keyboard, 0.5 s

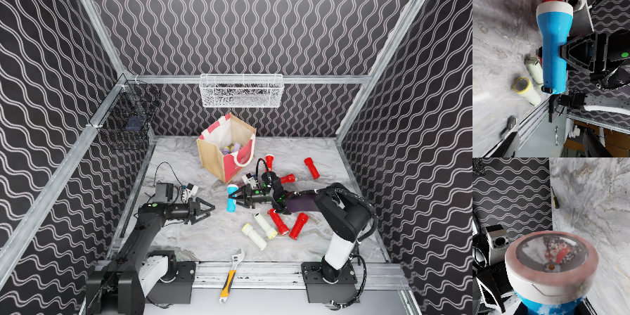R -16 758 388, -96 26 3, 26 96 -7, 33. L -105 722 315, 90 39 18, 39 -92 5, 59. Camera 891, 0 78 63, 100 0 0

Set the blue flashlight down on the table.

R> a6 r2 x33 L> d5 f1 l1
